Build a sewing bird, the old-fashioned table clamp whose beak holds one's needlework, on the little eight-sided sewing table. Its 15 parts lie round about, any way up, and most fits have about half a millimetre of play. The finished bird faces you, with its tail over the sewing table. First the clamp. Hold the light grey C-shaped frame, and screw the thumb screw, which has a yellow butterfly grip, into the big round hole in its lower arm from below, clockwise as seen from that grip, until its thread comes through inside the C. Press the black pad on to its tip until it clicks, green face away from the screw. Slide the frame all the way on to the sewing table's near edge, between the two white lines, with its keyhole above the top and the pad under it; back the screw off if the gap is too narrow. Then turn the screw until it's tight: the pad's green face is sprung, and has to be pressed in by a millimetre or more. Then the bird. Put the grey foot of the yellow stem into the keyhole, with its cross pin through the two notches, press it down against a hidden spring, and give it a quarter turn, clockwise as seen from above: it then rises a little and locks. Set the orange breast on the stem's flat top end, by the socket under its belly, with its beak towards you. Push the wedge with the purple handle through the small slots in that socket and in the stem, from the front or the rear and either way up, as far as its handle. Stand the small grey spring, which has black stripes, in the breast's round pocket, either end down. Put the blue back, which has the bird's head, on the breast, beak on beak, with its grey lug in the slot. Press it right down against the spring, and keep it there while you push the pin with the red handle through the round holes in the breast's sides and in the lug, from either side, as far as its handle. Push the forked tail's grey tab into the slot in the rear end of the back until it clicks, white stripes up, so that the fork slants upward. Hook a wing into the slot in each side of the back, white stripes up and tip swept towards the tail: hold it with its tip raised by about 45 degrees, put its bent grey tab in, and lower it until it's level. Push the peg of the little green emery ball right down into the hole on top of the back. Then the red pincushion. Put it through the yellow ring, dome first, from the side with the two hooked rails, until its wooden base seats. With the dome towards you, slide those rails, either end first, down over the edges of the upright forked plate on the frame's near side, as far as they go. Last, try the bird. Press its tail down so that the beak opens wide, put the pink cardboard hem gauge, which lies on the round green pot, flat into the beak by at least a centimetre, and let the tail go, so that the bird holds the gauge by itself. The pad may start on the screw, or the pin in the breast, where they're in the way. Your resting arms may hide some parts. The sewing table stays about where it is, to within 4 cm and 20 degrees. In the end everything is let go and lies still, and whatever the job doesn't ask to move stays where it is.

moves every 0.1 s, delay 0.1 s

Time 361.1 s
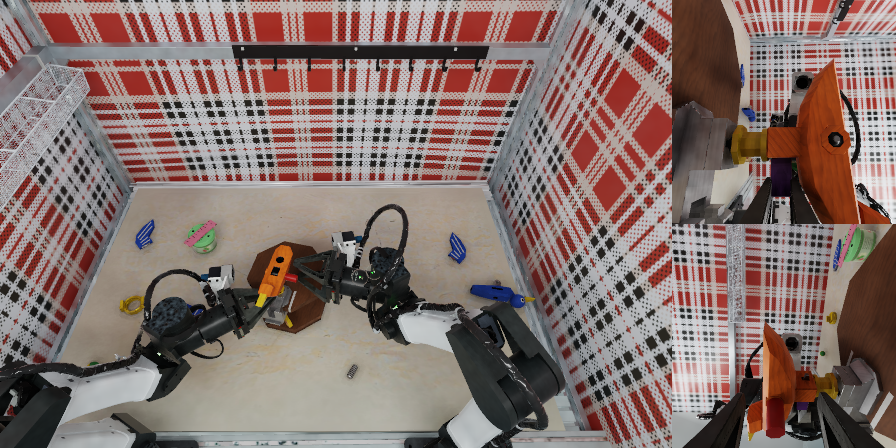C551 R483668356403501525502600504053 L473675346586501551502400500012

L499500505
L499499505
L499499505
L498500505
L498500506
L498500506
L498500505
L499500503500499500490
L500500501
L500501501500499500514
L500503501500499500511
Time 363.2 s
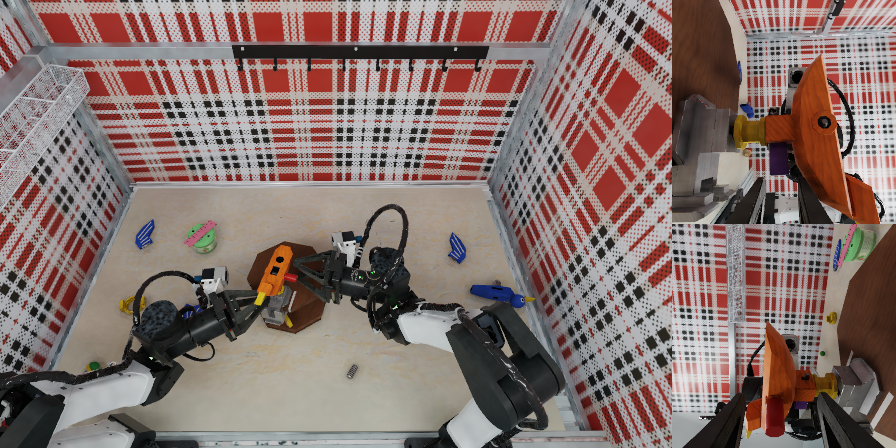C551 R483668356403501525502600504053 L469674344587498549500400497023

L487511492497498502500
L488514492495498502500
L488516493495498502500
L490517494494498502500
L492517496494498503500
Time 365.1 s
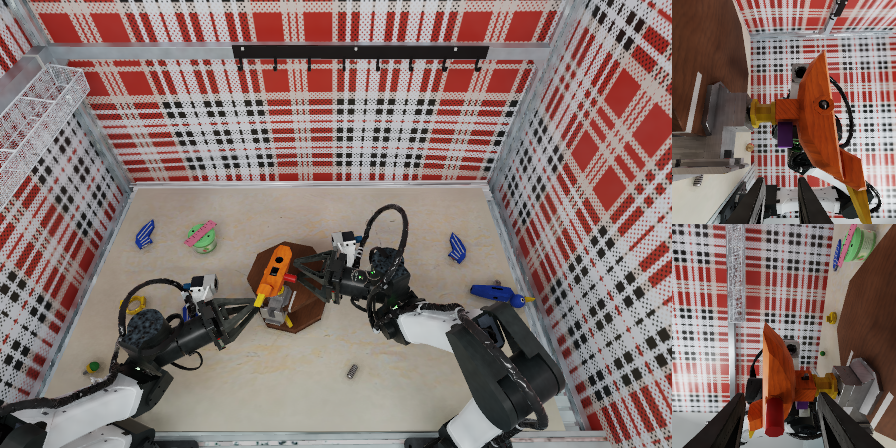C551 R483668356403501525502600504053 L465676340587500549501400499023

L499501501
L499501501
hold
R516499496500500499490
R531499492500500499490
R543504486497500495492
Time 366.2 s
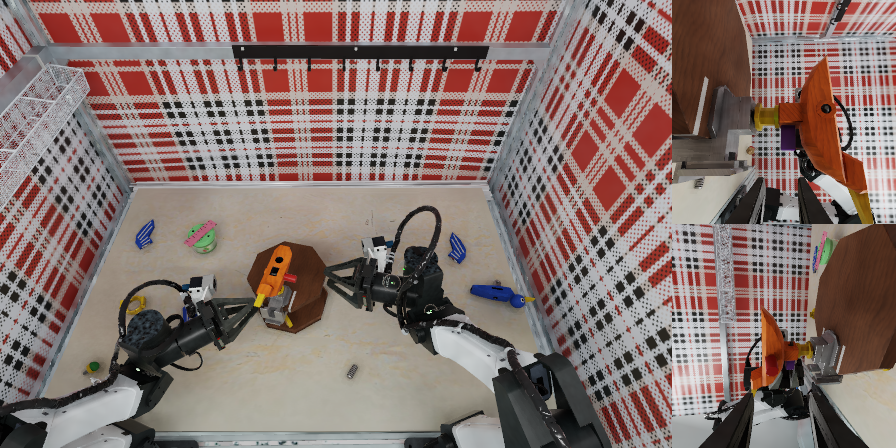C551 R499670351405517526517598496041 L464676341586501551501400499023

R514533480480499473500
R516535478479501470500
R519540474477501465500
R522544469474501462500
R525548465472501458500
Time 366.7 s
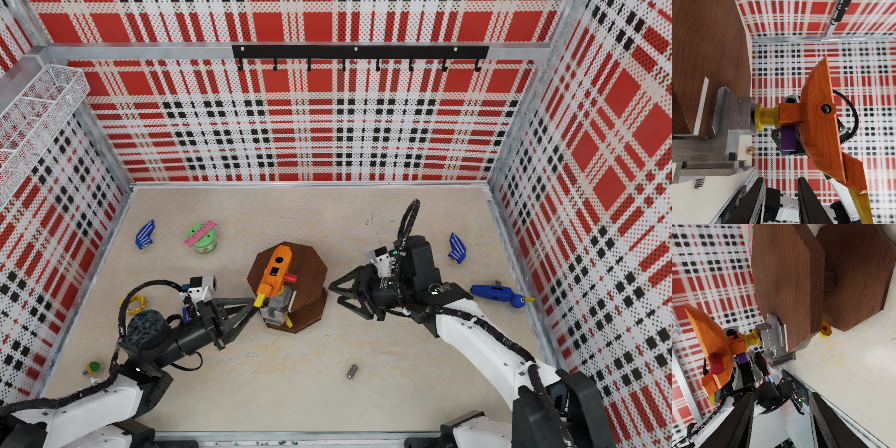C551 R503679346417553520548584475041 L464676341586501551501400499023

R529553463469502455500
R532553461468502453500
R535550461468503452500
R536547461469503453500
R537545460470504453500
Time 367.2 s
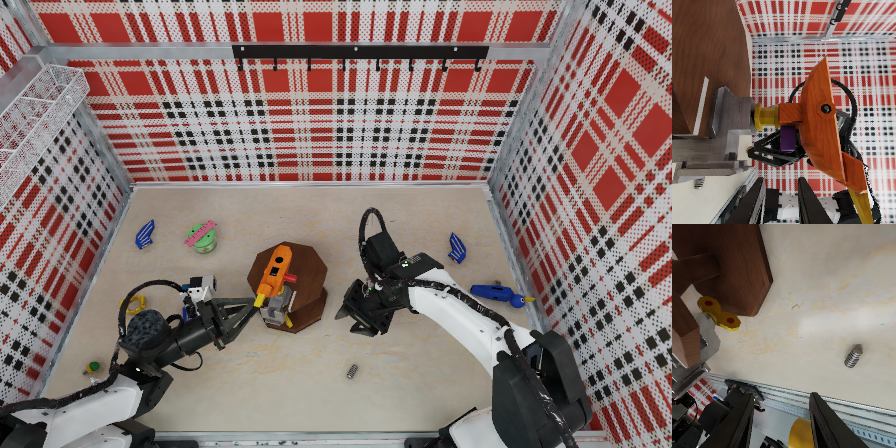C551 R509696337456589495580537453041 L464676341586501551501400499023

R531540466477504464500
R524534472484504475500
R517523480491504485500
R513520483494503490500
R509514486495502493500
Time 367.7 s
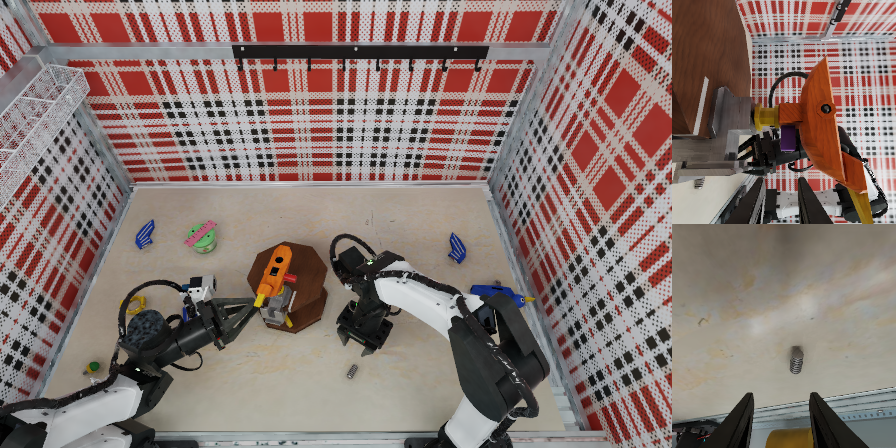C551 R514709330481596480585506448041 L464676341586501551501400499023

R508510489496502495500
R507506491496501495500
R507505490495501495500
R508505490495501495500
R508504490495501495500
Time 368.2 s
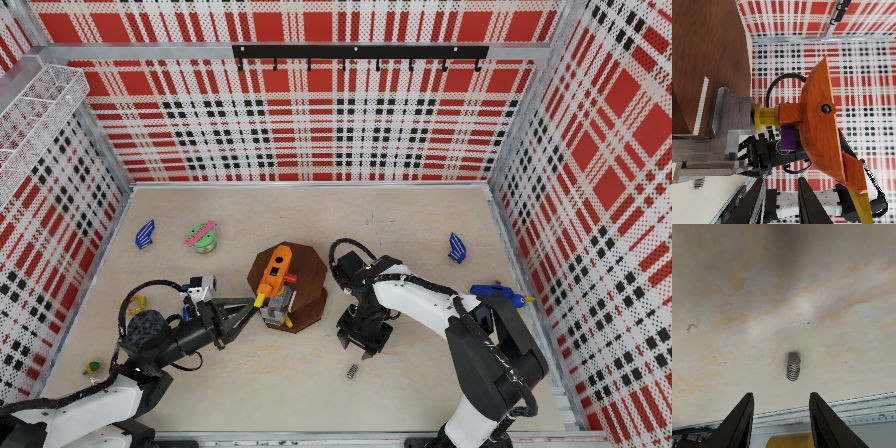C551 R514710330481596480585506448041 L464676341586501551501400499023

R508504490495501495500
R508504490495501495500
R508504490495501495500
R508504490495501495500
R508504490495501495500
R507504490495501495500
R506502491496501496500
R505501493497500497500
R504501494
R503501495
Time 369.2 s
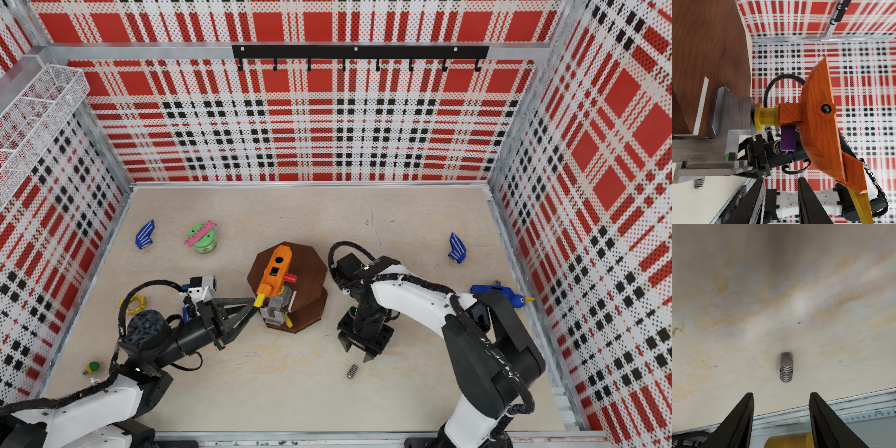C551 R515711328484596478585502447041 L464676341586501551501400499023

R503501495
R503501495
R503501495
R503501495
R503501495
R503500496
R502500497
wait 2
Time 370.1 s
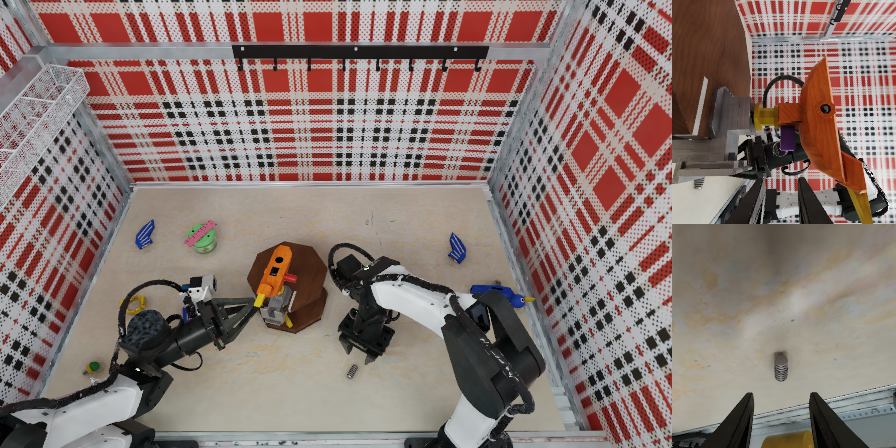C551 R515711327485596477585500447041 L464676341586501551501400499023

hold
R499509497501501500500
R497516496
R495519496
R493512503504501501500
R492510506504501502500
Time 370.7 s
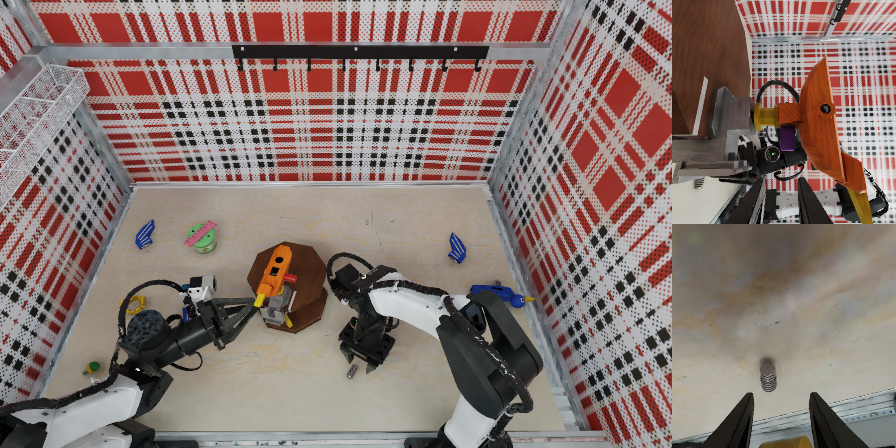C551 R516716324487596474585497447041 L464676341586501551501400499023

R493510507504501502500
R494511505503501502500
R495511504503501502500
R494509504503501502500
R494509505503501502500
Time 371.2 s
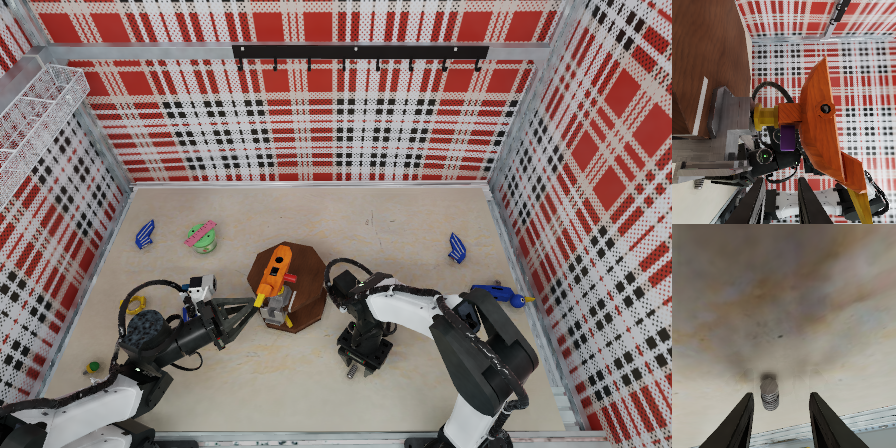C551 R515720323487596476584498446041 L464676341586501551501400499023

R493509505503500502500
R494506505503500502500
R495503505503500502500
R495502506503500502500
R495502506503500502500
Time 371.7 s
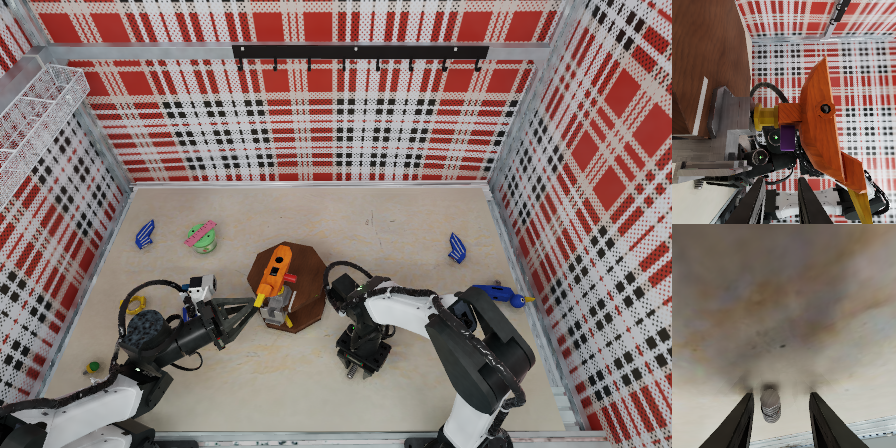C551 R515721323487596476584498446040 L464676341586501551501400499023

R495502506503500502500
R495502506503500502500
R495502505503500502500
R495502506503500502500
R495502506503500502460
R495502506503500502460
R497502505502500502484
R497502504502500502488
R497502504502500502488
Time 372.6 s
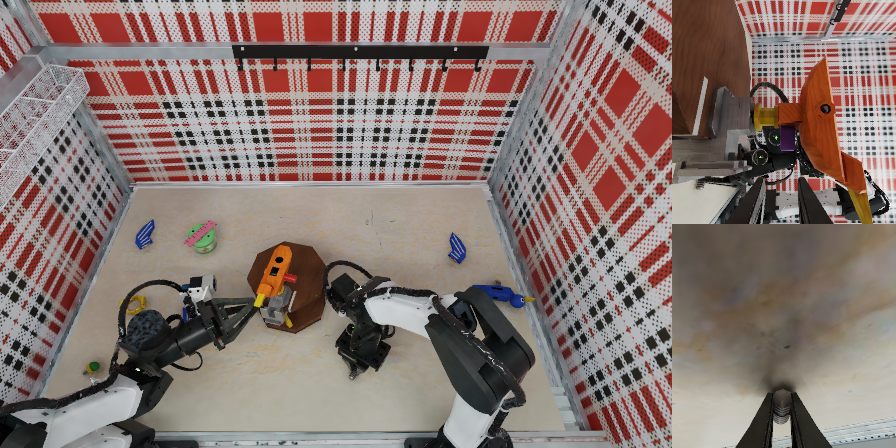C551 R515721323487596477584498446013 L464676341586501551501400499023

R497502504502500502488
R497502504
R497502504
R497502504
R497502504
R497502504
R497502504
R497502504
R497502504
R497494504
R497486504
R494467507505497503490
R492448509508494505490
R482430518519485510490
R478424522526477513490
R477424522531471513490
R477426525533469513490
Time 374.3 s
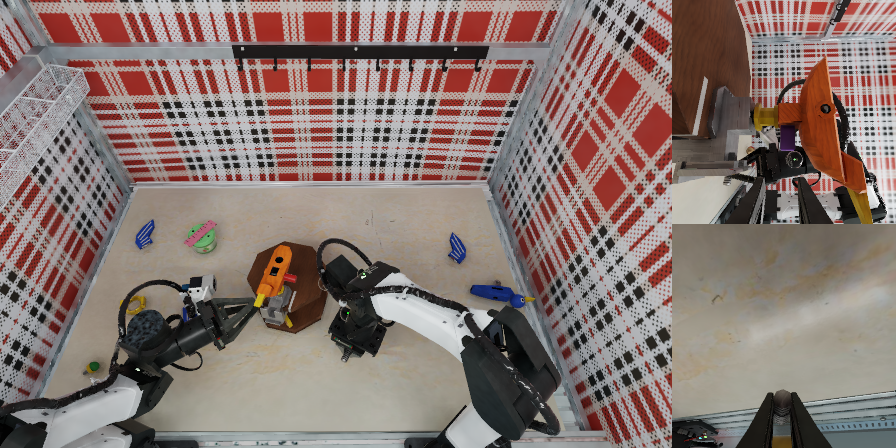C551 R508700329478597495591518463013 L464676341586501551501400499023

R476426527535467513490
R474424529536466514490
R473426529537466515490
R470427530539465517490
R468432531540465518490
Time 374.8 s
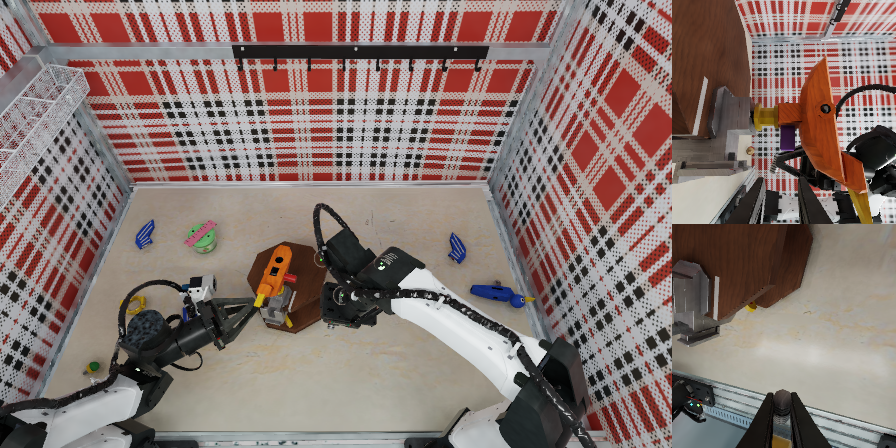C551 R500677337461590519592537510013 L464676341586501551501400499023

R465433532542464519490
R463437533542464521490
R463437533542465522490
R463440530542465523490
R464445526542466522490
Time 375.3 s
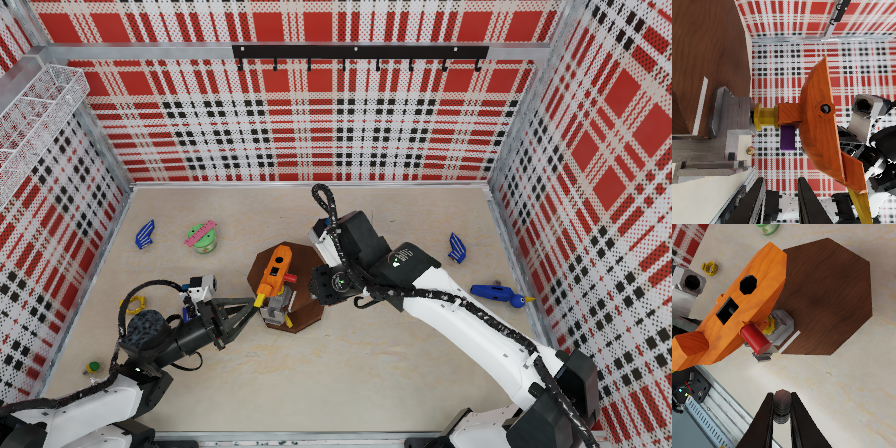C551 R490663347437572530572539558013 L464676341586501551501400499023

R464449525542464522490
R463449525544463523490
R463451526545462523490
R463454523545462523490
R472467515537470519490
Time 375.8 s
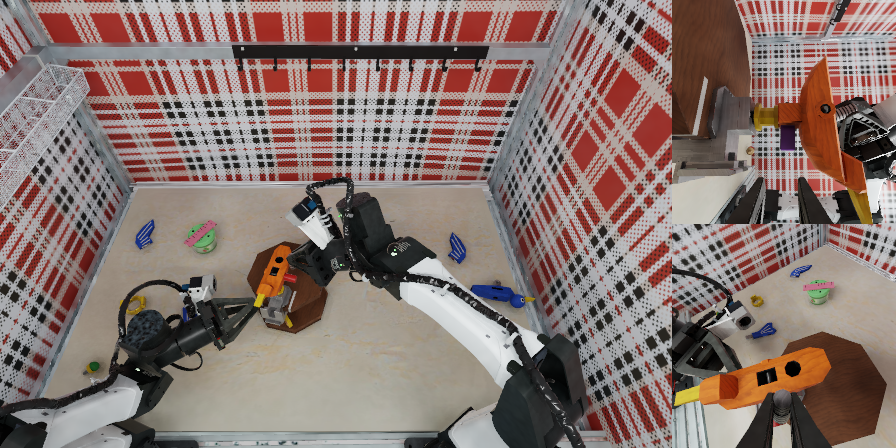C551 R479656357414546523536521591013 L464676341586501551501400499023

R481477508530478516490
R489480502523486513490
R494485500517491511490
R497484502513494509490
R498482503511495507490
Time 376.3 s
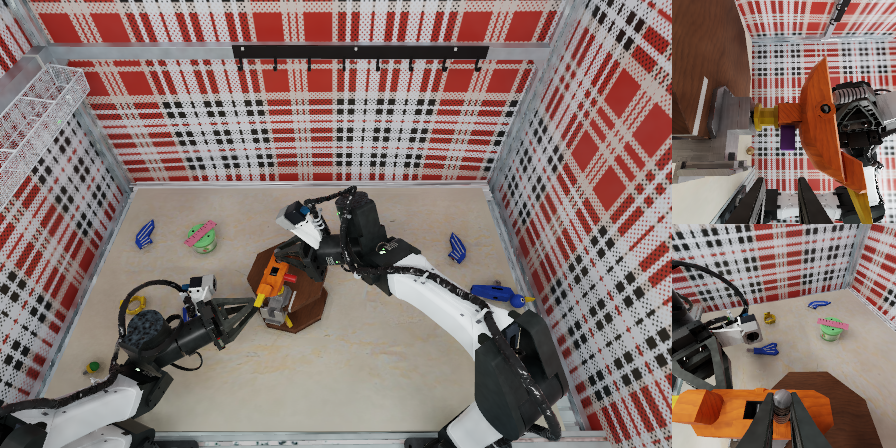C551 R474658358408535516520508598013 L464676341586501551501400499023

R498480503510496507490
R499481504509497506490
R499481504509497506490
R500482503508497505490
R500483503508497505490
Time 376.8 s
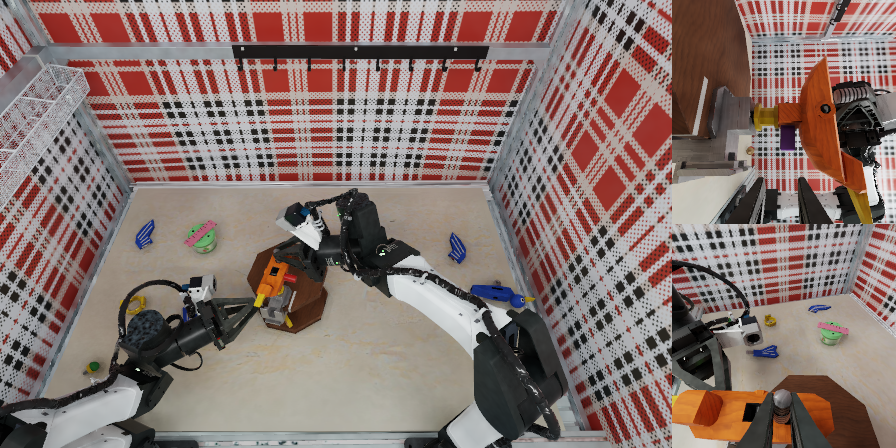C551 R474657358407533516518506598013 L464676341586501551501400499023

R500483503508497505490
R500483503508497505490
R500483503508498505490
R500483503507498505490
R500483503507498505490
R500483503507498505490
R500483503507498505490
R500483503507498505490
R500484503507498505490
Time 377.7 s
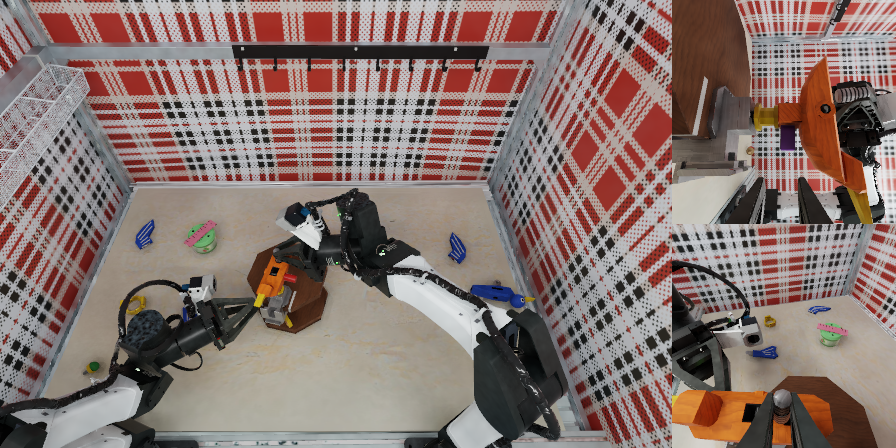C551 R474656358407532516518504598013 L464676341586501551501400499023

R500487502506498504490
R499490500504498503490
R499492500503499502490
R500494500
R500495500
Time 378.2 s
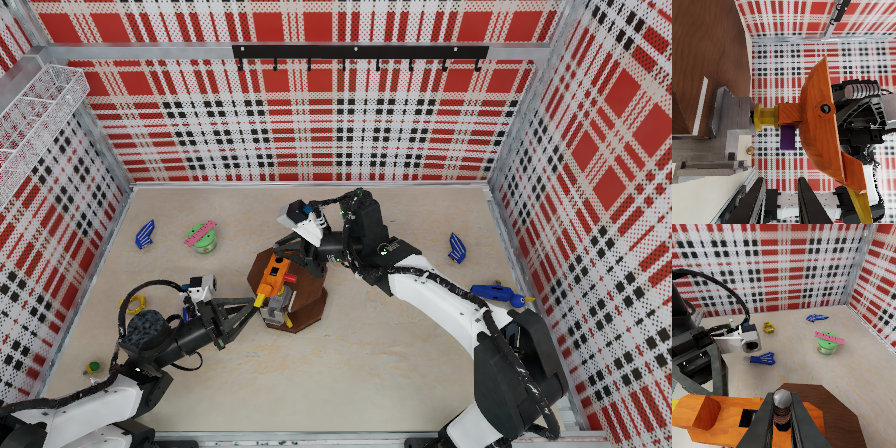C551 R474654359405529515517501599013 L464676341586501551501400499023

R500495500
R500495500
R500496500
R500496500
R500498500
R500501500501500502490
R500504500
R500507500
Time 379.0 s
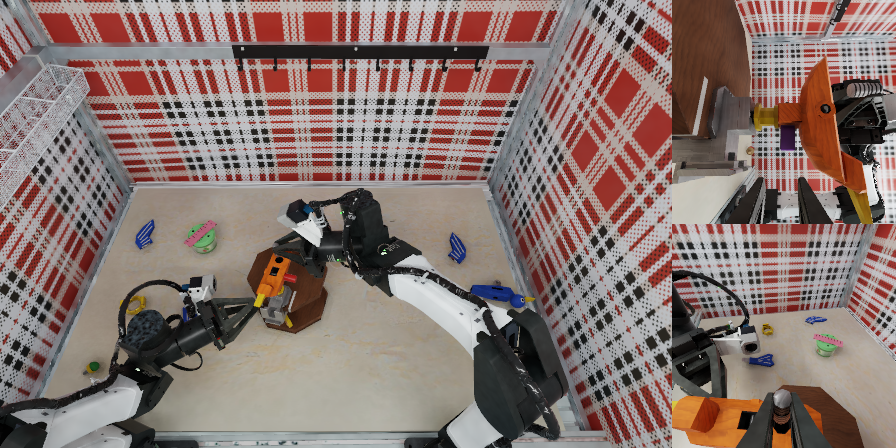C551 R474655359405528516516500599013 L464676341586501551501400499023

R501506501500500503490
R500506501500500503490
R500505501
R500502501
hold
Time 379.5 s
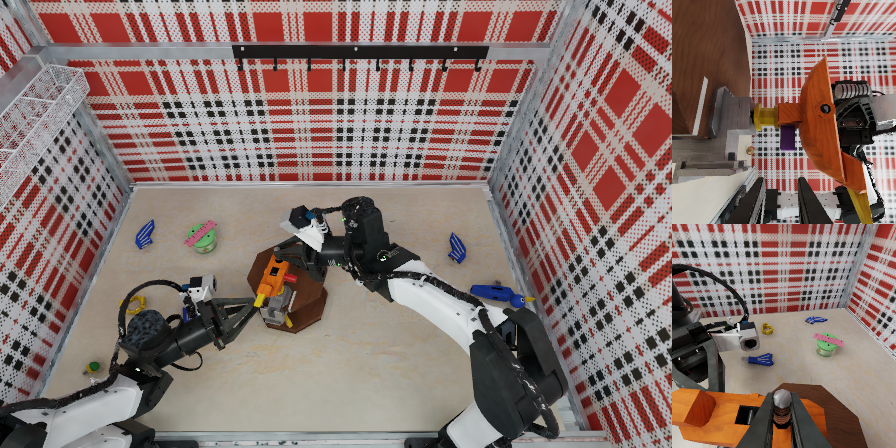C551 R474657359405526516516499599013 L464676341586501551501400499023

hold
R500502500
R500503500
R500502500
R500502500
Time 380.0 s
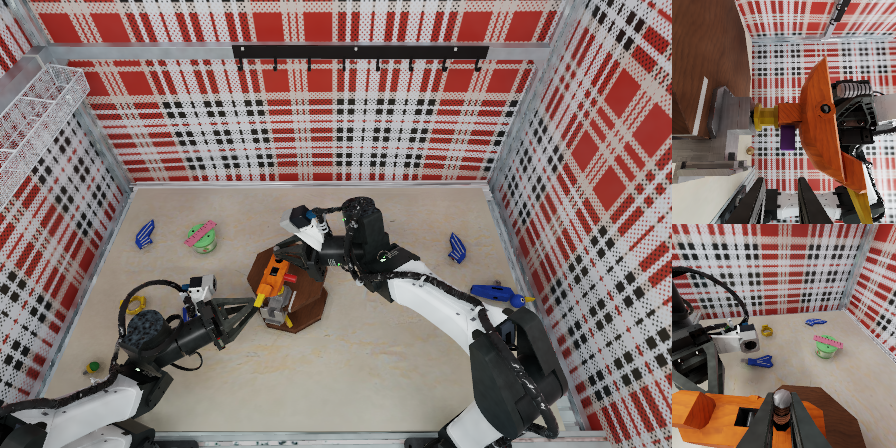C551 R474656359404525516516499599013 L464676341586501551501400499023

hold
hold
hold
R500502500
R500502500
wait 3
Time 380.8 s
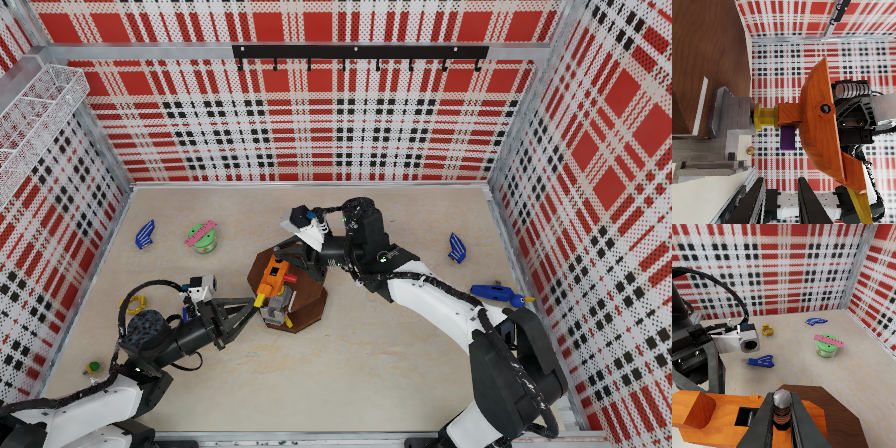C551 R474657359404525516516500599013 L464676341586501551501400499023

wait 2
R500501501
R500502501
R500503500
R501503500
R500503500
R500502500
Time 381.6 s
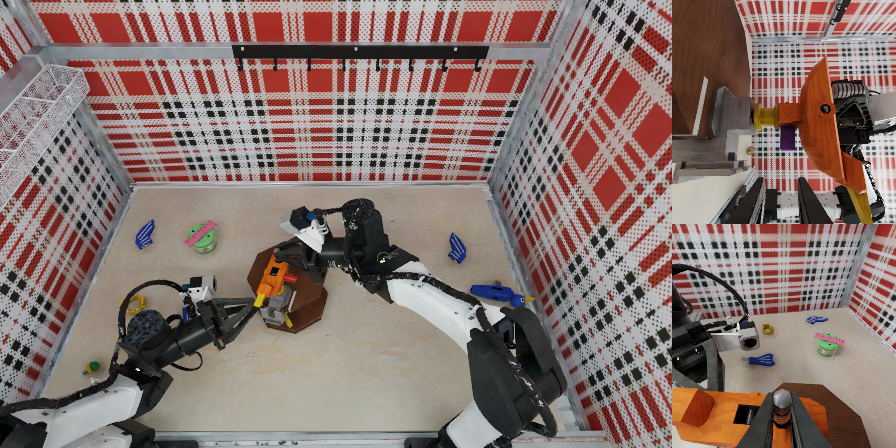C551 R474658359405525516516501599013 L464676341586501551501400499023

R500502500501500501490
R500503500
R500504501
R500505501
R500507501
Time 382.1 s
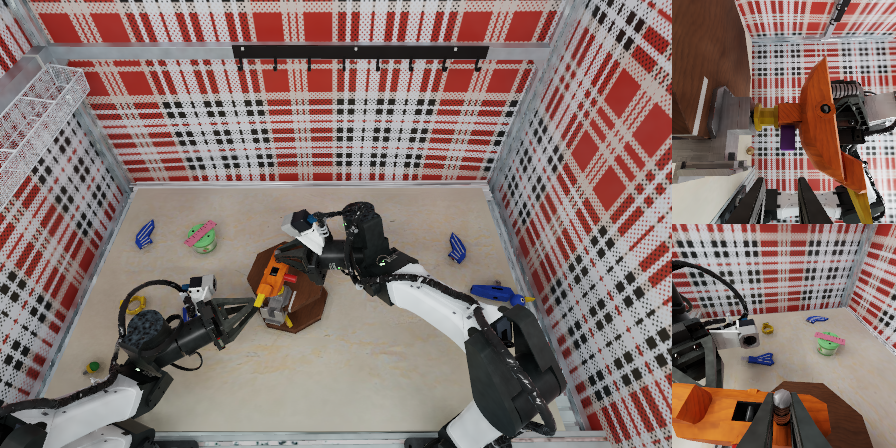C551 R474660359404525516516500599013 L464676341586501551501400499023

R500508500
R499505500
hold
hold
hold
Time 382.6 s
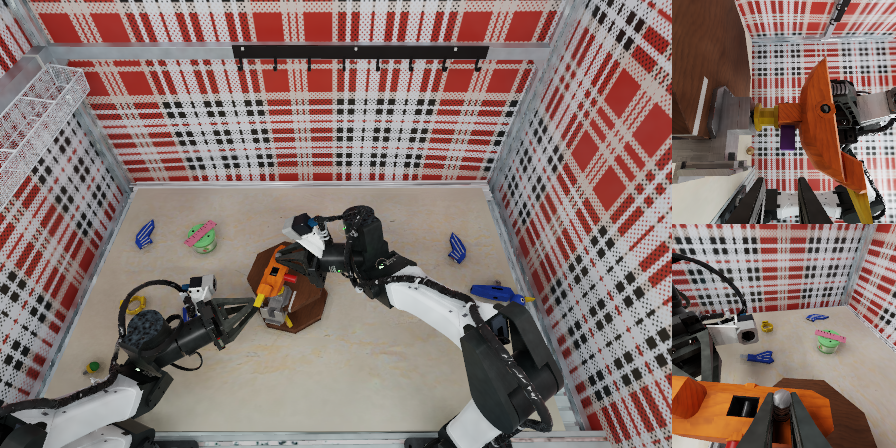C551 R474662359404524516517500599013 L464676341586501551501400499023

R500499500500500500514
R500499500500500500508
R499499500500500500506
hold
hold
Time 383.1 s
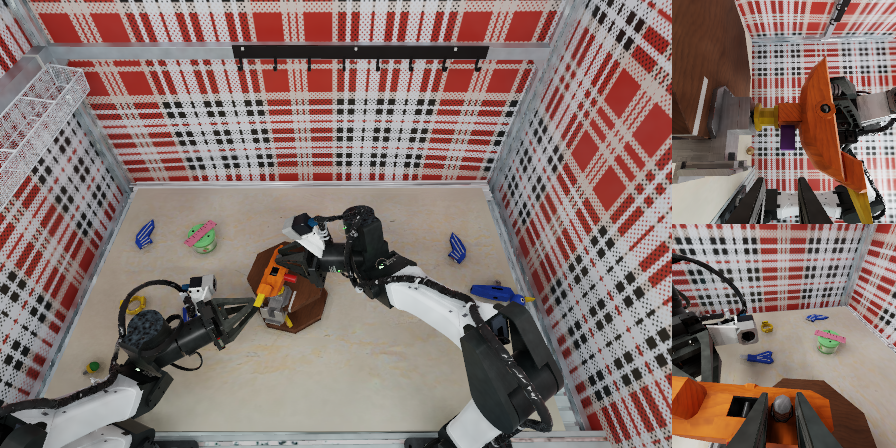C551 R474662359404524516517500599020 L464676341586501551501400499023

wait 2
R508498498
R514496497
R519495496
R516494495
R514493493
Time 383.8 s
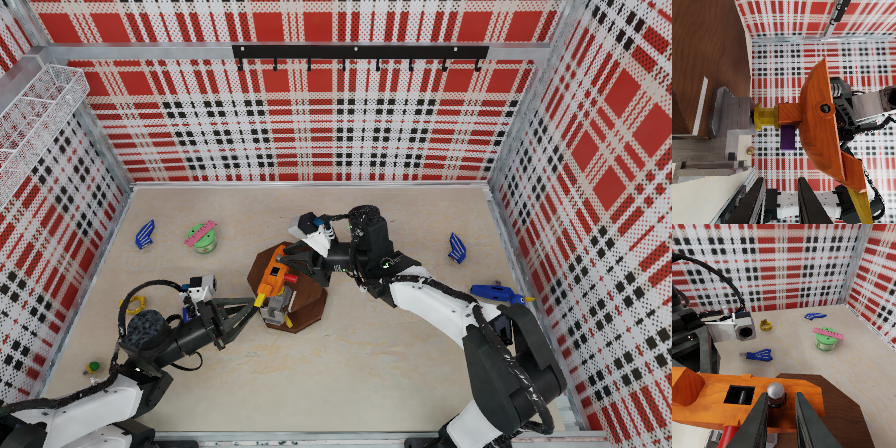C551 R478662360404524517518502598020 L464676341586501551501400499023

R512493492
R513493492
R513493492
R513493492
R513494492
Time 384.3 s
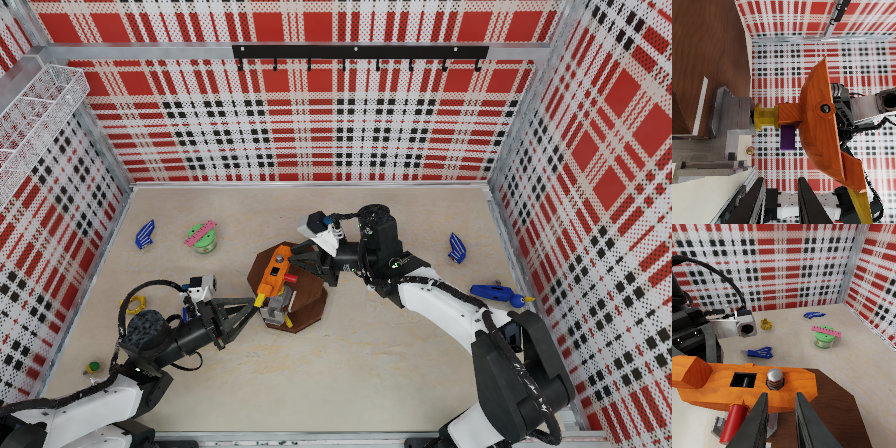C551 R481661359404524517518502598020 L464676341586501551501400499023

R511494492
R508495493
R505495493
R504496494
R504496494
